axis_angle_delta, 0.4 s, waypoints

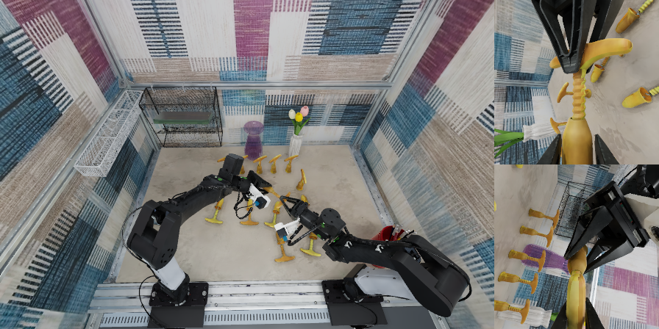R 275 -74 193, 71 70 -2, -17 20 97, 12. L 326 -19 192, 14 -87 -48, -41 39 -82, 29. Camera -113 60 883, 63 0 -78, -1 -100 -1

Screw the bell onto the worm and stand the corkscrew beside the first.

right position: 0.0 0.0 0.1; rotation: 0.71 0.71 -0.01 38.8; gripper: 0.0
left position: -1.0 -0.9 0.0; rotation: 0.00 0.18 -0.98 1.6; gripper: 0.0
